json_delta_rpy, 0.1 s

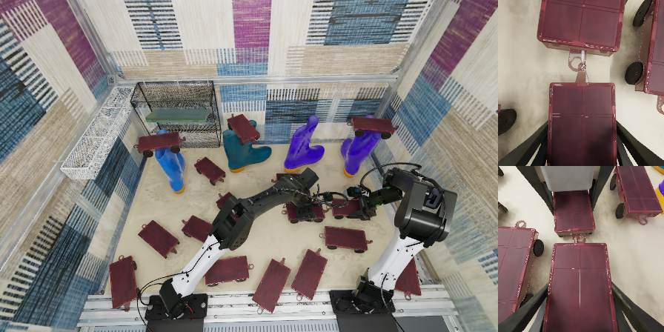R 320 -344 62, 10 66 -75, 99 -11 4, 75. L 323 -191 37, 1 -49 -87, -100 -2 0, 75. Camera -114 57 879, 63 0 -78, -2 -100 -2

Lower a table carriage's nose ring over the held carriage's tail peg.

{"right": {"position": {"x": 0.0, "y": 0.7, "z": -0.1}, "rotation": {"roll": 0.0, "pitch": -0.1, "yaw": 0.0}, "grip": 0.69}, "left": {"grip": 0.69}}
